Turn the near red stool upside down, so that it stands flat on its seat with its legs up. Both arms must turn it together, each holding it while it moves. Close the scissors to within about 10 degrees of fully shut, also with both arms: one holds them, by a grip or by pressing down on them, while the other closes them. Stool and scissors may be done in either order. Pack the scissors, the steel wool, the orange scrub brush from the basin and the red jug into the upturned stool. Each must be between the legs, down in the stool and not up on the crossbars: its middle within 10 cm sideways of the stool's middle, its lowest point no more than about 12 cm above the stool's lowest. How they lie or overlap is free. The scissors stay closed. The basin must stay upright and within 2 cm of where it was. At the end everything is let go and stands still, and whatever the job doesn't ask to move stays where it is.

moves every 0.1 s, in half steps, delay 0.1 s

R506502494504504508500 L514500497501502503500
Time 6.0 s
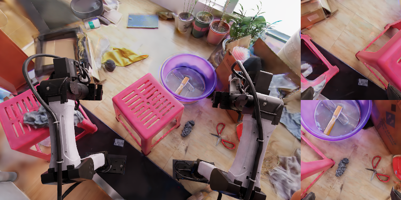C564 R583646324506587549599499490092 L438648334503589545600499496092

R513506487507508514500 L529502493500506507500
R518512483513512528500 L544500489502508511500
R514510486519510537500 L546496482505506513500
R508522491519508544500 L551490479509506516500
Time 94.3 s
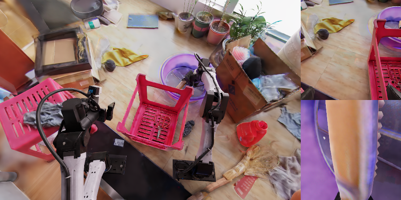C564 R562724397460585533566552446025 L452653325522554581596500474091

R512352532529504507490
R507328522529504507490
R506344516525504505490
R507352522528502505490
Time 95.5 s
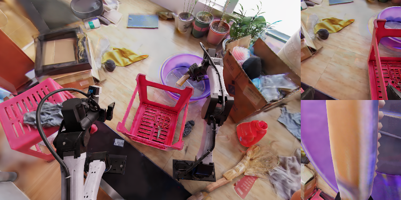C564 R561701393458585532560552440025 L452653325522554581596500474091

R476350493528502495490
R466336479526504491490
R479356488527504492490
R466350472525504488490
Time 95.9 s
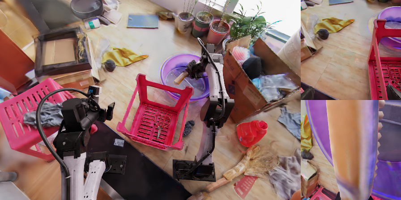C564 R556690389460586533561551440025 L452653325522554581596500474091

R453344456523504484490
R462362463521504487490
R461374462522504486490
R467390456517504485490
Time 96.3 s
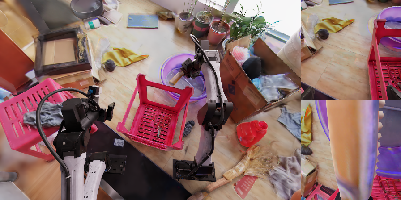C564 R547679383467589532565546439025 L452653325522554581596500474091

R470402451514506486490
R464410442511504483490
R463420434508502481490
R472430438507502483490
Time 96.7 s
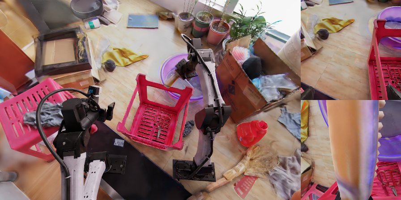C564 R540674374474592528569538438025 L452653325522554581596500474091

R470436437508502481490
R472440431509502480490
R475440437511502481490
R477440434511500481490
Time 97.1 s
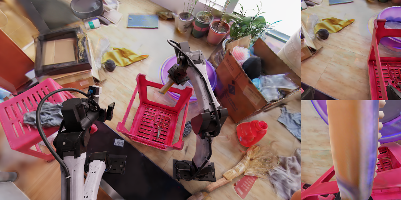C564 R534674365483596522573527438025 L452653325522554581596500474091

R481444432512498479490
R485448437512498479490
R483450433515496481490
R485454429515494481490
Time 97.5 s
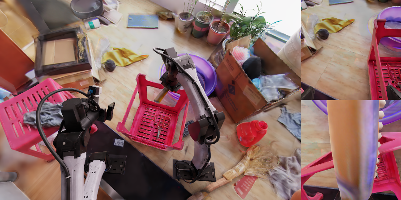C564 R526673353496599516579513441025 L452653325522554581596500474091

R488454436516496484490
R488458436518494488490
R488468432519492489490
R490468440522492493490
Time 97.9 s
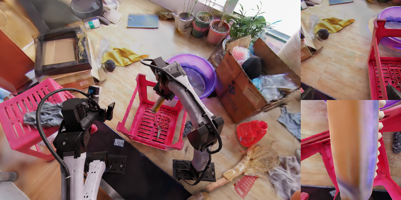C564 R522675341506599515584503446025 L452653325522554581596500474091

R486480449523490498490
R485496454522488503490
R489498459519490503490
R489510466517488507490
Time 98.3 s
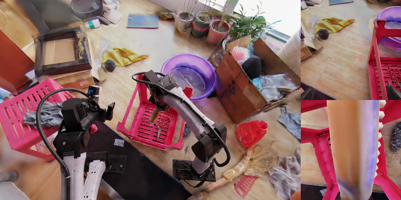C564 R517679331509598518588501453025 L452653325522554581596500474091

R486522478518490510490
R491520482514490507490
R489526488510490507490
R487530498512488508490
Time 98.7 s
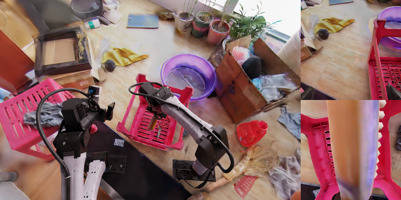C564 R515690326508598519591501458025 L452653325522554581596500474091

R487526501512490508490
R487532501508488506490
R485542504506488506490
R487544505504488505490
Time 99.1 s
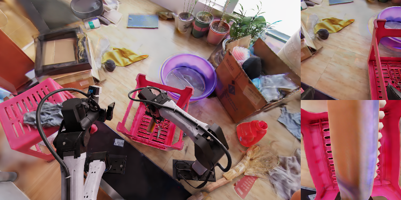C564 R513699326506598521592503461025 L452653325522554581596500474091

R489554502501488503490
R489558502501488503490
R488550504501488503490
R490554501499488504490
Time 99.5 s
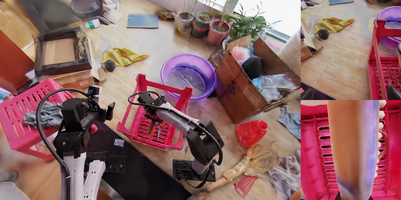C564 R512711326507598520593500464025 L452653325522554581596500474091

R491558503499488504490
R492550502499490504490
R496548499499490504490
R495538504501492506490
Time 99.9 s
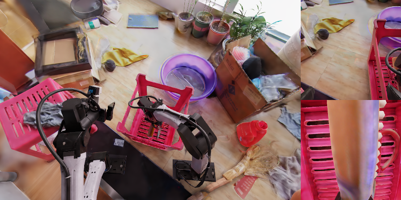C564 R512724326508598517595498468025 L452653325522554581596500474091

R495532504501492506490
R494526506503494507490
R494508508504494508490
R494504508504496508490
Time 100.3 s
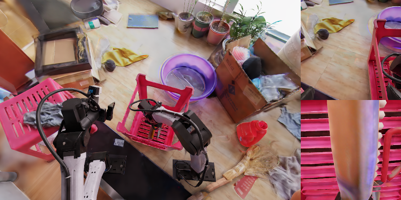C564 R513732325509598515595496471025 L452653325522554581596500474091

R493502510504496508490
R493504510504498508490
R493504510504498508490
R493502510504498508490
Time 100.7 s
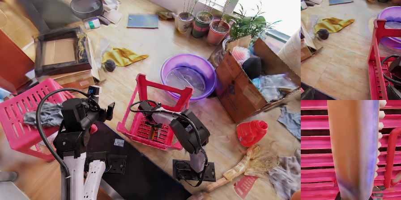C564 R513735324509599515596496471025 L452653325522554581596500474091

R493502510504498508490
R493502510504498508490
R492496512504498508490
R493490510504498508490
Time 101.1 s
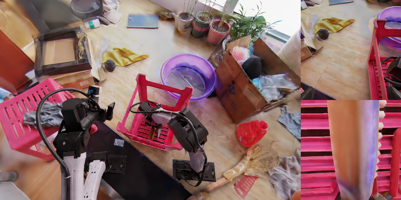C564 R513738324508599515596496471025 L452653325522554581596500474091

R493490510504498508490
R493490510504498508490
R493490510504498508490
R493490510504498508490
R493490507503498507490
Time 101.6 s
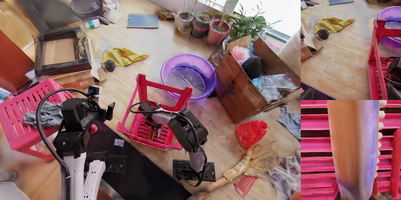C564 R513738325508598515596496472025 L452653325522554581596500474091

R494490506503498507490
R494490506503498507490
R497490505
R497490505
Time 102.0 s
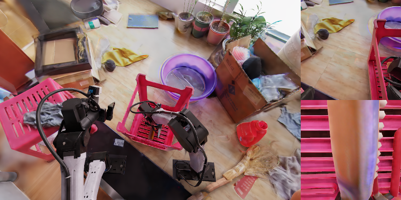C564 R512738325507598517596497473025 L452653325522554581596500474091

R495490504
R495490504
R497492505
R498492503
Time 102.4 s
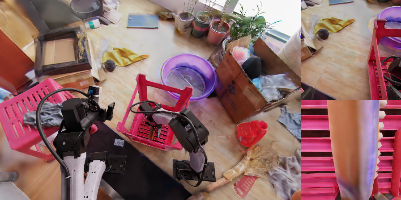C564 R512738325506599516596499473025 L452653325522554581596500474091

R499494504
R499494504
R502498504
R502498504
